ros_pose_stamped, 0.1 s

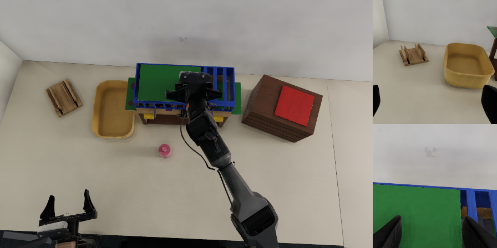R 540 -24 293, 82 14 -56, 12 -99 -7, 60. L 174 332 189, 95 21 -22, 21 -98 2, 99. Camera 195 -3 1002, 28 -2 -96, 5 -100 3
right_pose: {position: {x: 0.5401, y: -0.0239, z: 0.2926}, orientation: {x: -0.883, y: -0.035, z: -0.465, w: 0.060}}
right_gripper: {position: 0.0601}
left_pose: {position: {x: 0.1742, y: 0.3317, z: 0.1887}, orientation: {x: -0.775, y: -0.089, z: -0.623, w: 0.061}}
left_gripper: {position: 0.0993}

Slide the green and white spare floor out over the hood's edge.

right_pose: {position: {x: 0.5400, y: -0.0296, z: 0.2939}, orientation: {x: -0.885, y: -0.030, z: -0.462, w: 0.053}}
right_gripper: {position: 0.0602}
left_pose: {position: {x: 0.1742, y: 0.3316, z: 0.1888}, orientation: {x: -0.775, y: -0.089, z: -0.623, w: 0.061}}
left_gripper: {position: 0.0994}
